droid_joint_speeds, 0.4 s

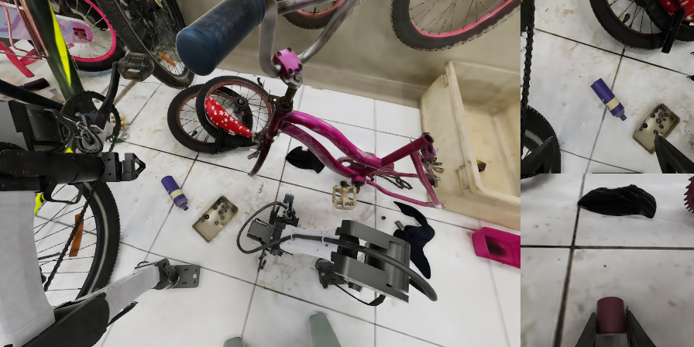R joints 67 106 46 -29 59 83, 237 -116 30, 79 -32 -52, -32 -94 9, 25. L joints 13 76 98 -84 7 11, 276 352 308, 48 -2 -87, 0 -100 2, 92. Camera 54 0 725, 43 -2 -90, -2 -100 1

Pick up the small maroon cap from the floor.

[-0.33, -0.05, 0.25, -0.31, -0.68, -0.45, 1.00, 0.00, 0.00, 0.00, 0.00, 0.00, 0.00, 0.00]
